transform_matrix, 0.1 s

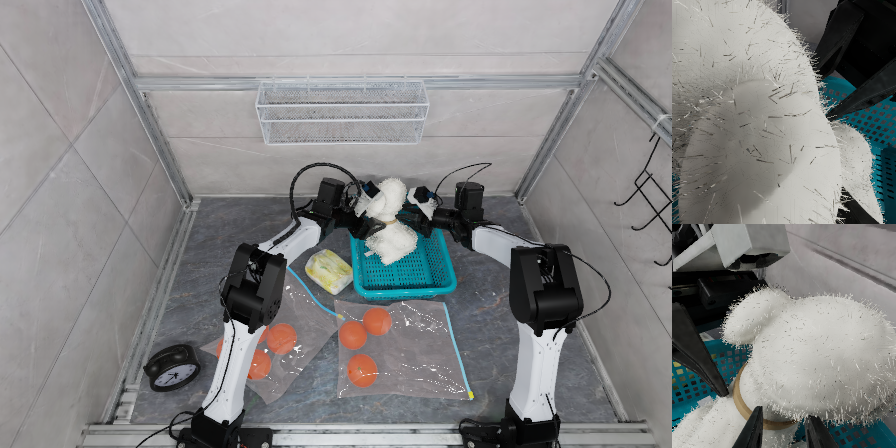R 535 -118 159, 45 85 -28, 89 -40 22, 31. L 533 -47 139, 36 -82 -45, -91 -41 2, 66. Camera -116 66 889, 64 0 -77, 0 -100 0
right matrix: -0.077 0.892 0.445 0.535 0.343 -0.395 0.852 -0.118 0.936 0.218 -0.275 0.159; gripper: 0.031
left matrix: 0.202 -0.911 0.359 0.533 -0.397 -0.411 -0.820 -0.047 0.895 0.023 -0.445 0.139; gripper: 0.066

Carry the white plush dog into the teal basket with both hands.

right matrix: -0.046 0.891 0.451 0.534 0.345 -0.410 0.845 -0.123 0.938 0.194 -0.289 0.142; gripper: 0.030
left matrix: 0.198 -0.921 0.334 0.528 -0.410 -0.388 -0.826 -0.050 0.890 0.027 -0.455 0.127; gripper: 0.065
